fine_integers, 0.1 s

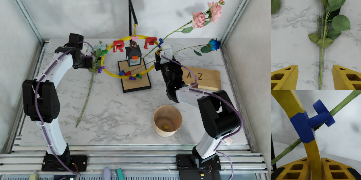R 478 -141 225, 98 19 -2, 19 -97 14, 10. L 478 246 125, 47 -3 -88, -4 -100 2, 41. Camera -158 -9 950, 50 -1 -87, -1 -100 1
47799,-14093,22466,-21849,-3611,-21728,1048,47813,24550,12541,30195,-520,7635,4078

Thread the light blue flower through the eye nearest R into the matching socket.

47795,-14110,22476,-21852,-3590,-21745,0,49021,23758,10785,30376,-789,7067,4182
